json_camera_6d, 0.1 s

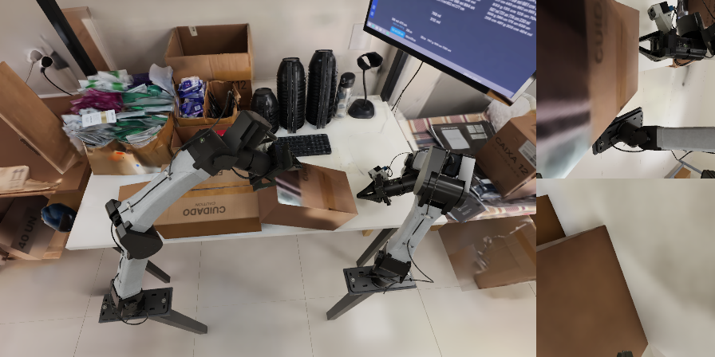R 326 61 964, -84 27 48, 52 67 53, 0. L 47 -12 721, 70 25 67, 69 -45 -56, 92. Camera 907, -3 -55 -83
{"right": {"position": [0.326, 0.061, 0.964], "rotation": [0.176, -0.690, 0.702, 0.520, 0.671, 0.528], "gripper": 0.000}, "left": {"position": [0.047, -0.012, 0.721], "rotation": [-0.164, -0.857, 0.488, 0.693, -0.452, -0.562], "gripper": 0.092}}

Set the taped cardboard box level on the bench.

{"right": {"position": [0.306, 0.082, 0.971], "rotation": [0.133, -0.792, 0.596, 0.485, 0.576, 0.658], "gripper": 0.000}, "left": {"position": [0.026, -0.003, 0.760], "rotation": [-0.204, -0.860, 0.469, 0.779, -0.432, -0.454], "gripper": 0.092}}
